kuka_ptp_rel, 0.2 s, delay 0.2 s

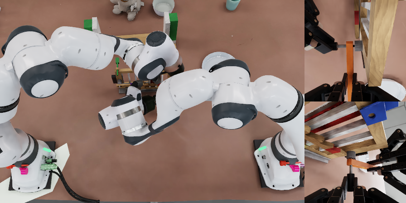R joints 74 52 7 -83 -45 75 76, 259 -72 85, 54 -76 -36, 2 -42 91, 15. L joints -57 32 -10 -107 -8 157 -148, 306 -133 114, 3 -35 -94, 100 5 1, 12. Camera -298 -1 1232, 41 1 -91, -1 -100 -1

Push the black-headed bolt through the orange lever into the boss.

R: PTP_REL {A1 0.07, A2 0.12, A3 -0.06, A4 0.30, A5 0.02, A6 -0.11, A7 -0.12}
R: GRIP(0.5)
L: PTP_REL {A1 0.07, A2 -0.16, A3 -0.04, A4 -0.23, A5 -0.02, A6 0.06, A7 0.03}
L: GRIP(0.0)
